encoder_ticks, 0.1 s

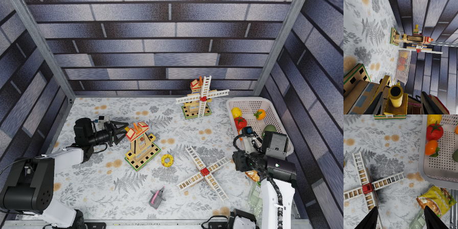R joints -18 49 58 -64 -16 -23, 220 -328 211, 59 9 -80, 16 -99 2, 61. L joints -3 91 41 28 50 -74, 389 153 153, 55 -80 -24, 16 -18 97, 51. Camera -120 -59 874, 64 0 -77, 0 -100 0
1840,2609,2709,1317,1867,1785,61,2012,3086,2513,2372,2619,1203,51

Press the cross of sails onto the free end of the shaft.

1842,2618,2703,1303,1869,1785,60,2005,3111,2521,2377,2615,1189,50
